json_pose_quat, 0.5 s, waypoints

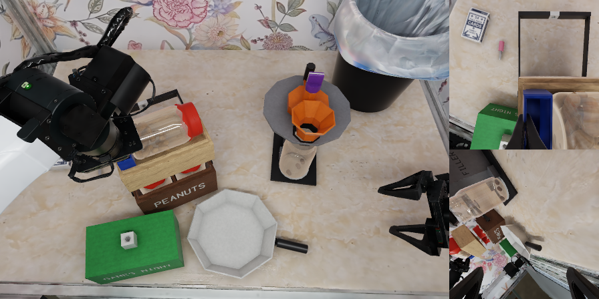R 217 -302 121, 27 73 -62, -61 -37 -70, 92. L 282 212 235, 38 20 -90, 44 -90 -1, 3. Camera 3 -1 710, 51 3 -86, 3 -100 -2
{"right": {"position": [0.217, -0.302, 0.121], "rotation": [0.435, -0.827, 0.357, 0.021], "gripper": 0.092}, "left": {"position": [0.282, 0.212, 0.235], "rotation": [0.055, -0.951, -0.217, -0.215], "gripper": 0.003}}

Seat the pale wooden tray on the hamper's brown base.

{"right": {"position": [0.218, -0.302, 0.122], "rotation": [0.434, -0.827, 0.357, 0.022], "gripper": 0.093}, "left": {"position": [0.282, 0.212, 0.207], "rotation": [0.052, -0.952, -0.214, -0.212], "gripper": 0.000}}
